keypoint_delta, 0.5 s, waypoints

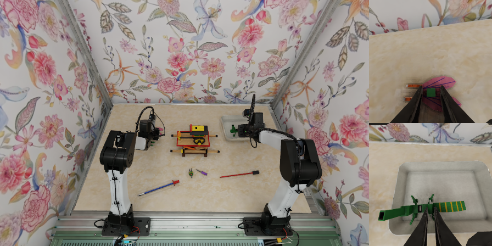R 341 802 622, -4 72 69, 100 0 6, 10. L -182 856 658, 11 57 81, 99 4 -17, 33. Camera 876, 0 77 64, 100 -1 0

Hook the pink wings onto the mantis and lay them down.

R355348415519496506499496502 L500500500496500501504500499
